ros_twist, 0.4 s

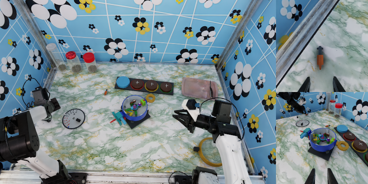R 249 -197 214, 44 84 -33, 88 -47 -1, 19. L 374 469 43, 54 35 -76, 54 -84 0, 35. Camera -93 -31 884, 56 1 -83, 2 -100 1

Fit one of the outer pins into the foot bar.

right_twist: {linear: {x: 0.000, y: 0.000, z: 0.000}, angular: {x: 0.00, y: 0.00, z: 0.00}}
right_gripper: {position: 0.018}
left_twist: {linear: {x: 0.019, y: 0.014, z: -0.022}, angular: {x: 0.00, y: 0.00, z: 0.00}}
left_gripper: {position: 0.035}
